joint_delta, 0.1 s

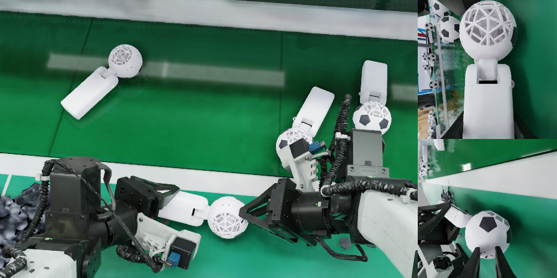R joints 1 85 36 -26 -50 13, 246 -42 60, 15 77 -62, -1 -62 -78, 17. L joints 2 67 13 9 36 104, 258 85 47, 58 -57 -58, -60 18 -78, 44. Camera -20 -5 709, 52 5 -85, 10 -100 0

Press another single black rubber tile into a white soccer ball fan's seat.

R500500500500500500518 L500500500500500500456
